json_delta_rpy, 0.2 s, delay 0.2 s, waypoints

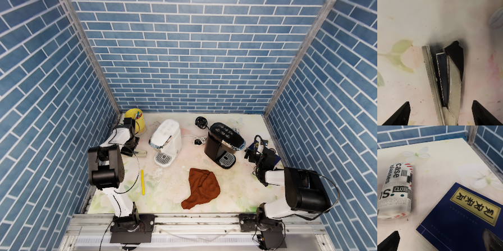R 365 -369 76, 86 -16 -48, -20 -98 -3, 93. L 371 385 79, 15 22 -96, 98 -19 10, 73. Camera -110 57 893, 64 -2 -77, -1 -100 2

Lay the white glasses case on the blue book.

{"right": {"position": {"x": 0.1, "y": -0.1, "z": 0.1}}, "left": {"position": {"x": 3.0, "y": -2.6, "z": 17.3}, "rotation": {"roll": 0.2, "pitch": -1.6, "yaw": -0.2}, "grip": 0.77}}
